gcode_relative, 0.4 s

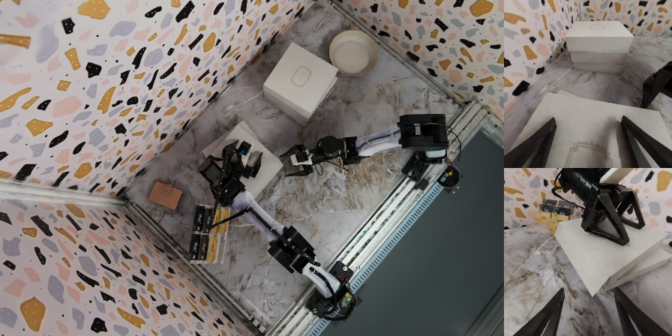R 388 59 64, 57 76 -31, 81 -59 3, 69. L 524 102 101, 15 -89 -43, -99 -16 -1, 90. Camera 367 282 1164, 10 -13 -99, -79 -62 0

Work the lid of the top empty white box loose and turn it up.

T1 G91 G1 X-2.5 Y2.0 Z0.5 A0.4 B0.4 C1.4 S69.8
